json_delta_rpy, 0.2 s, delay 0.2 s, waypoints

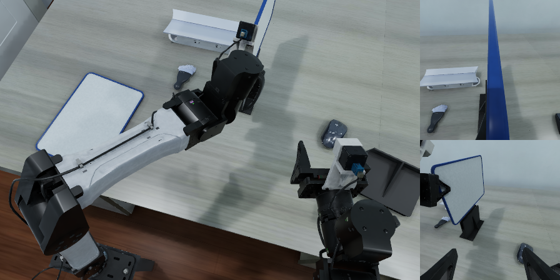R 318 -183 286, 95 25 -16, 26 -97 0, 76. L 486 0 283, 93 -8 -35, -8 -100 1, 6. Camera 60 -33 807, 38 10 -92, 26 -96 0

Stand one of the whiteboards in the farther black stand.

{"right": {"position": {"x": -0.1, "y": 0.8, "z": -0.4}, "rotation": {"roll": 0.0, "pitch": 0.2, "yaw": 0.3}, "grip": 0.82}, "left": {"position": {"x": -1.4, "y": 3.3, "z": -9.0}, "rotation": {"roll": 0.4, "pitch": 0.6, "yaw": 1.4}, "grip": 0.00}}
